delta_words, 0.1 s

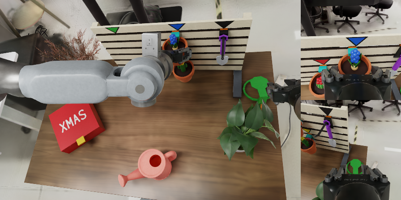R 190 591 273, -4 76 65, 100 0 6, 39. L -74 607 445, 18 66 73, 97 -1 -23, 82. Camera 857, -23 89 39, 97 26 0

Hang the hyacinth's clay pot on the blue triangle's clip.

R right 0 tipaway 0 open 1 L down 7 near 1 tipaway 2 close 42
